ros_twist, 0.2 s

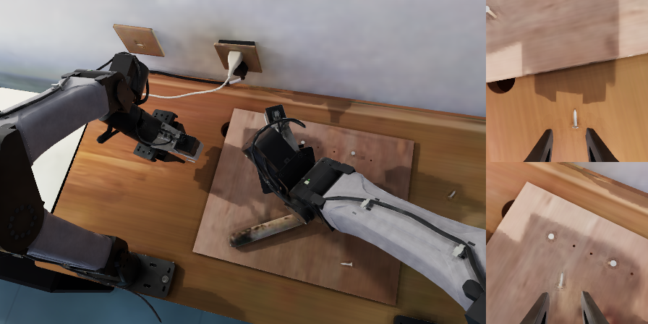R 272 43 59, 50 25 -83, 43 -90 -2, 34. L 258 251 39, -2 -47 -88, -98 20 -8, 35. Camera 50 -1 709, 29 17 -94, 22 -97 -11

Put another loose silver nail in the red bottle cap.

right_twist: {linear: {x: -0.003, y: -0.003, z: -0.025}, angular: {x: -0.02, y: 0.11, z: -0.32}}
right_gripper: {position: 0.034}
left_twist: {linear: {x: 0.000, y: 0.000, z: 0.000}, angular: {x: 0.00, y: 0.00, z: 0.00}}
left_gripper: {position: 0.034}
